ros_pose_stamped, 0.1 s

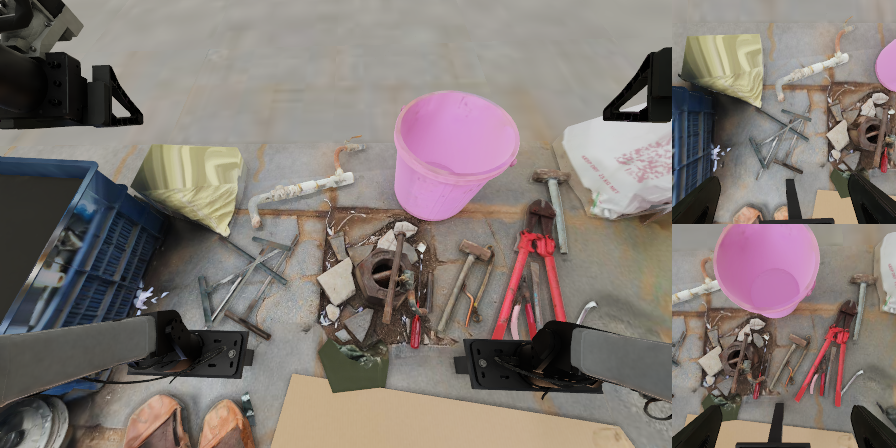R 269 -354 628, 48 0 -88, -1 -100 -1, 92. L 275 348 624, 49 -2 -87, -1 -100 2, 92. Camera -13 10 863, 47 5 -88, 3 -100 -4
right_pose: {position: {x: 0.2687, y: -0.3543, z: 0.6284}, orientation: {x: -0.968, y: 0.005, z: -0.249, w: 0.002}}
right_gripper: {position: 0.0922}
left_pose: {position: {x: 0.2754, y: 0.3482, z: 0.6240}, orientation: {x: 0.967, y: 0.000, z: 0.255, w: 0.009}}
left_gripper: {position: 0.0922}

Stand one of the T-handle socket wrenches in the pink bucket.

left_pose: {position: {x: 0.2780, y: 0.3485, z: 0.6160}, orientation: {x: 0.969, y: 0.011, z: 0.246, w: 0.012}}
